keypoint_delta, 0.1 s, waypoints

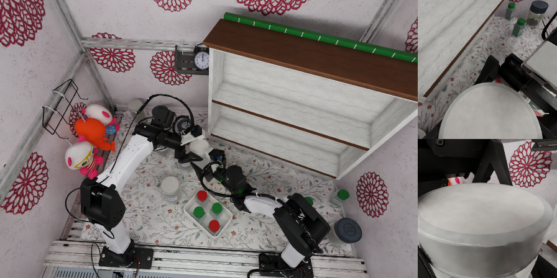R -18 779 446, -70 5 71, 72 -1 70, 93. L -27 734 452, 82 57 3, 4 0 -100, 80. Camera 982, 1 82 57, 100 -1 0

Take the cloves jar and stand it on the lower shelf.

R495509504501503500501506499 L500500500500500514500500486
